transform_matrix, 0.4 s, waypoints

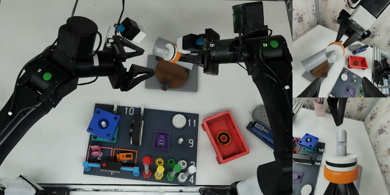R 345 -114 298, 19 83 -52, 96 -5 27, 14. L 303 -21 339, 26 -87 -42, -90 -38 23, 65. Camera -23 -23 990, 34 0 -94, 1 -100 1
right matrix: -0.198 0.963 0.185 0.345 0.554 -0.046 0.831 -0.114 0.808 0.267 -0.525 0.298; gripper: 0.014
left matrix: 0.355 -0.898 0.258 0.303 -0.323 -0.377 -0.868 -0.021 0.877 0.225 -0.424 0.339; gripper: 0.065

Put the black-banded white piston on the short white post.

right matrix: -0.198 0.962 0.186 0.345 0.555 -0.047 0.831 -0.114 0.808 0.267 -0.525 0.298; gripper: 0.000
left matrix: 0.319 -0.924 0.209 0.323 -0.274 -0.302 -0.913 -0.030 0.907 0.234 -0.350 0.341
